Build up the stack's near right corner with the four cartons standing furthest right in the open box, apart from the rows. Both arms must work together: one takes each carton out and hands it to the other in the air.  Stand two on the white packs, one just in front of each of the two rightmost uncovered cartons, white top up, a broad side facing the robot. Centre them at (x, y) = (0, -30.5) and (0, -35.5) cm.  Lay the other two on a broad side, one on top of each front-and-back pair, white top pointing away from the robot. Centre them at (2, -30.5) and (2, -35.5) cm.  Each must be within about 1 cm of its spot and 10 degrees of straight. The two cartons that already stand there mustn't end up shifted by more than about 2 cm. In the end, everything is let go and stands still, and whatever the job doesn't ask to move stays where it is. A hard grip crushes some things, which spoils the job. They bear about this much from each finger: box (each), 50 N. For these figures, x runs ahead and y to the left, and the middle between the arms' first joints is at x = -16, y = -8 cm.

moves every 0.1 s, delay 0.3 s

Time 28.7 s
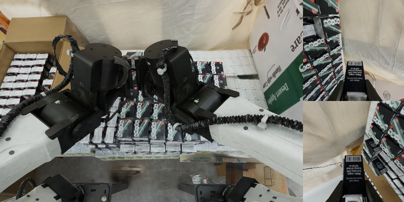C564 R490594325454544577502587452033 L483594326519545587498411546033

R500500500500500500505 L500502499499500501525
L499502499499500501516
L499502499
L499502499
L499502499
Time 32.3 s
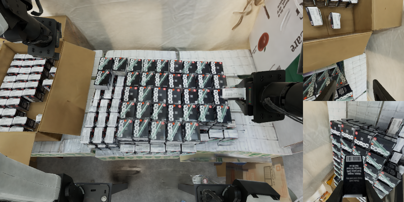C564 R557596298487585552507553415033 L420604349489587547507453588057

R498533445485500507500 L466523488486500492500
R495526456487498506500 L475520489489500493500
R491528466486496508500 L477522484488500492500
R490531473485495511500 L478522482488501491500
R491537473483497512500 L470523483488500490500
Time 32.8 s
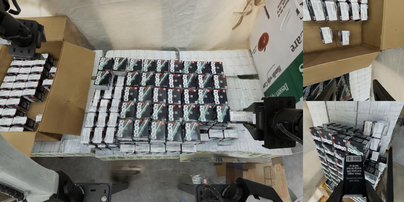C564 R561603285486590542500543410033 L405609349490592537503463593057

R491541477480496515500 L467532480487499489500
R489543481479495516500 L472539477485499488500
R490536484482495515500 L484536480487501488500
R490532486485496514500 L496537485488502489500
R491526489488496512500 L503535488489502489500
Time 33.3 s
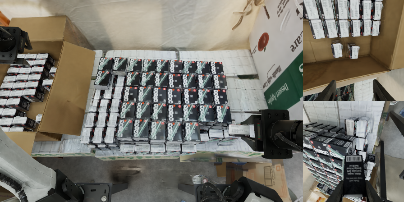C564 R561613280476593527498527404033 L391616345495596528498472596057

R490523490489497511500 L506534490490501490500
R490522488489497511500 L505532490491500491500
R489518486490498510500 L504528489492499492500
R489515485491498510500 L504524490493499492500
R488513484491499509500 L503521490494499493500
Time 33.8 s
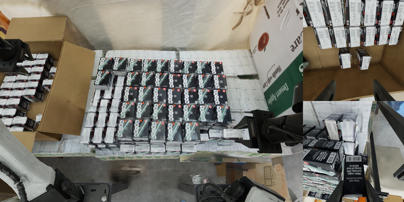C564 R562623281466593512498512401033 L388627343502598518499482598057

R488512484491499509500 L503520490494499493500
R487511483491499509500 L503520490494499493500
R487511482491499509500 L503520491494499493500
R487510482491499509500 L504521490493499493500
R487508482492499509500 L504517490494499493500
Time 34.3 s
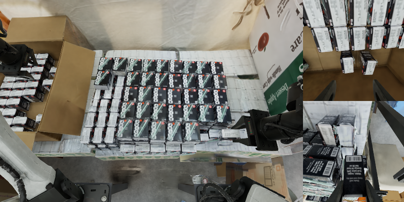C564 R562627282462592507499507400033 L388631343503599515498485599057

R487506481492499508500 L505514489495499493500
R486504481493500508500 L505511489495499493500
R486503481493500508500 L505510489495499494500
R486503481493500508500 L505510489495498494500
R486503480493500507500 L505511488495498494500
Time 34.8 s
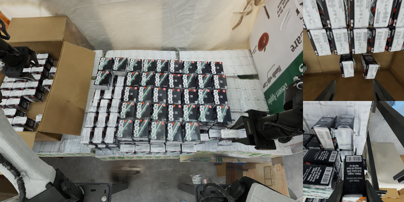C564 R563629282461592505499505400033 L388634343505599514499486599057

R487502482494499506500 L505510489495499494500
R490499486494499505500 L504508492496499496500
R493497490496500504500 L504504495498499497500
R496498493497500502500 L502501499
R498499496
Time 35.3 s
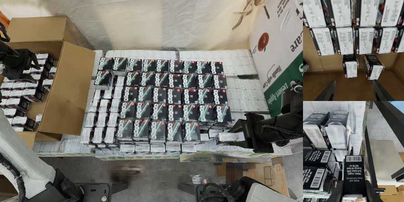C564 R560630279457590502499501400033 L388636341509599510497490599057

R499499498
hold
hold
hold
hold
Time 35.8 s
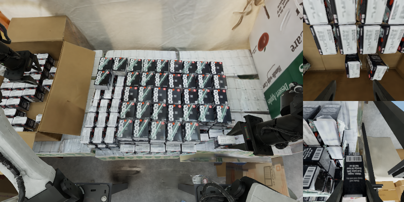C564 R559630277454589499499499400033 L389637341510599510497490599057

R500507501501500501500 L500503500499500500500
R500513500 L500507501498499500500
R501526501501500503500 L500515501497498499500
R503532504502500503500 L500520502496498498500
R505529508504500502500 L499519503497498498500
R506525511506500501500 L499517504497498499500
R506522513507500500500 L499514504498498499500
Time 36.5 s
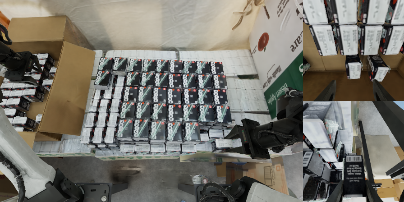C564 R558635274450587495499494400033 L389640340511599508496493600057

R505522511506500500500 L499513504
R504518509505499500500 L500512503498498499500
R505515509505500499500 L500511503
R505513509505500499500 L500511503498499499500
R504513508504500499500 L500511502
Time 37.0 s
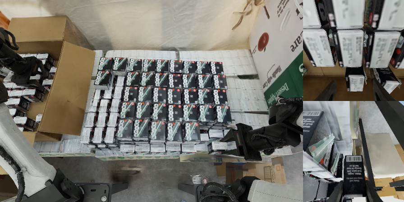C564 R558643275448585496499495400033 L389645340514599504495496600057

R503512507503500499500 L500510503
R503511506503500499500 L501509502498499499500
R503510506503500499500 L500510502
R503508505503500499500 L500508502
R502506505503500499500 L501506501
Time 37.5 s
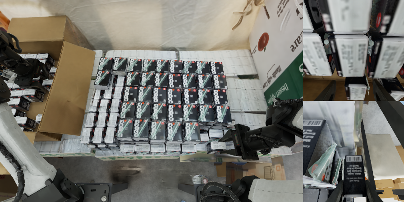C564 R559646276448586497499496400033 L389649340515599502494498600057

R502505504 L501503502
R502504504 L501503502
R502504504 L501503502
R502503504 L501503502
R501503503 L500502502
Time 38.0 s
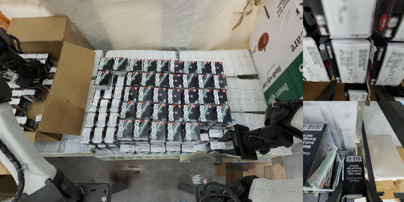C564 R559648276449586498499497400033 L389650340515599502494499600057

R501502502 L500502502
hold
hold
hold
hold
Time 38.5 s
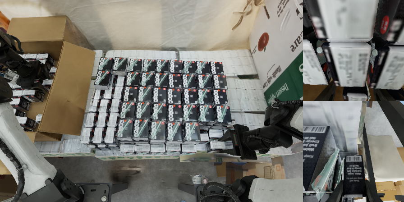C564 R559648277449586499499498400033 L389651340515599501493500600058

hold
hold
R500503501
R500506501
R500505501 L501500500500501500495
R500503501 L500500500500501500495
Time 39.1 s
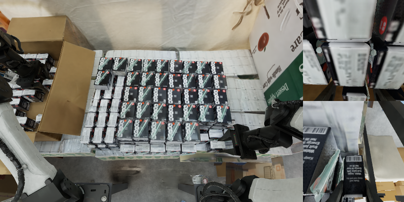C564 R559649277449586500499499400033 L389651340515599502493499600058

L500500500500500500491
L500500499500500500491
L501500499500500500491
L500500499500500500491
L500500499500500500491
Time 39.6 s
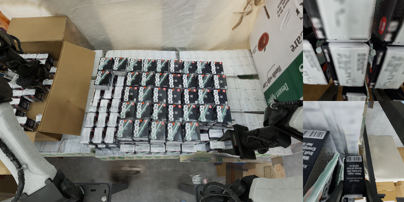C564 R559650277449586499499499400033 L389651340515599502493499600046

L500500499500500500491
L501500500500501500491
L501500500500501500491
L500500499500500500495
L500500499500500500495
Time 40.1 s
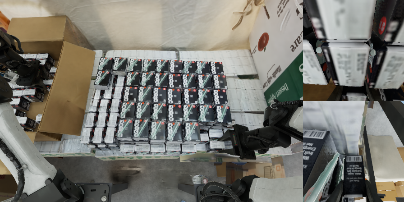C564 R559650277449586499499499400033 L389651340515599502493499600033

R501501501500500500514 L500500499500500500495
R501501501500500500506 L501500500500500500505
hold
R501499503
hold
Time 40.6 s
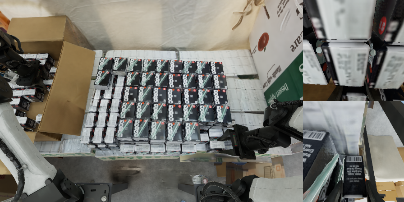C564 R559650276448586498499498400042 L389651340515599502493499600033

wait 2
R501492500 L500492499
R501485500501500498500 L500483499
R501468499501500497500 L500463499501500501500
R501453499500500495500 L500443499502500502500
R499440497500501493500 L498422498507500505500
R497455493497501495500 L496429501508500505500
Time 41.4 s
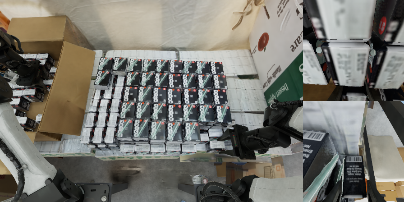C564 R559648277450586501499501400039 L389651340516599501493500600033

R494453485495501494500 L496420498511500507500
R492454481495501490500 L495419494513500509500
R492445484501501485500 L494416491514500510500
R494455496505500482535 L501420493515501511500
R496471503505500483535 L507429497515502511500
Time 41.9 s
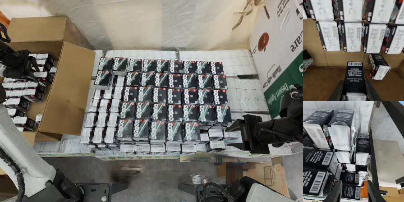C564 R559629280458590508500509400039 L389632340512599507493494600033

R500488504501501487519 L509450499511502509500
R503494512503502487500 L517465509510502509500
R504493523509501487500 L528473518510503509500
R503490532514499486500 L535473522511503511500
R500487539518500486500 L535467525515502512500
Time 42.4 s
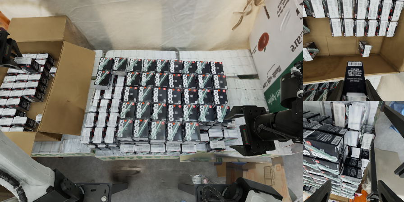C564 R555618281471595514507517402073 L392611338504598520495480598033

R498485541520500487500 L532463524517500513500
R496483543521501488500 L529462523519499512500
R501484534517503491500 L515467520516498511500
R498483534518503493500 L516469519517498509500
R493481535519502494500 L520470518518498509500
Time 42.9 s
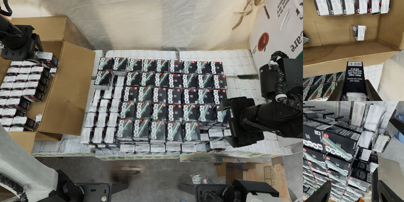C564 R550617290480595525516528405073 L411608343500597526504474597033

R486478539522501494500 L528469516519498509500
R492481532519502495500 L522466517518499508500
R490479531519503496500 L522464519520498507500
R486478531520503498500 L523465517521497507500
R478475532522502499500 L529467513522498506500
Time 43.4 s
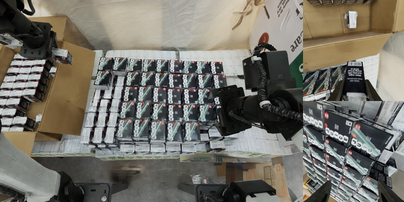C564 R544614299482591538521542412073 L424607345497594533509467594033

R487479527519503499500 L522467514520498505500
R486478525519504501500 L523464515522498504500
R483477524520504502500 L524464514524497503500
R475474524522503504500 L531466510524497503500
R483477521519504503500 L525465512522498502500
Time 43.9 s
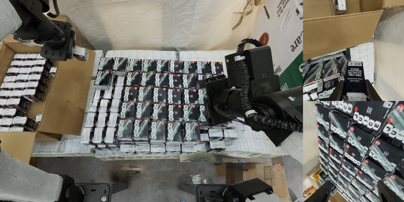C564 R536610306480584551523555420073 L437604345496590543512457590033

R483474520519505505500 L524463513524498500500
R480471519520505507500 L525464511525497499500
R472469518521503508500 L531465505526497498500
R482472516518504507500 L525464509523498498500
R482470515518505509500 L525462509525497496500
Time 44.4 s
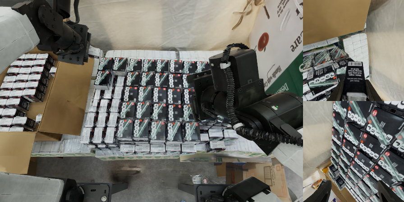C564 R526606310474574562522567429073 L449604343497584553514447584033

R479470513518505510500 L525463507526497495500
R471467509519503512500 L531465500527497494500
R481469510517504511500 L525463504524498494500
R482468509516505512500 L524461505525497491500
R480466507516505514500 L524461502526497489500
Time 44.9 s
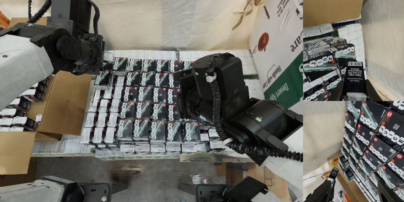C564 R514601311465563569518577439073 L463604337502577563516437576033

R473463502517503516500 L530465495526497488500
R483468504515504514500 L524463500524498490500
R486471508513506513500 L520461503524497488500
R488472511512506512500 L516461504523496488500
R486474510511505511500 L516463501522496488500
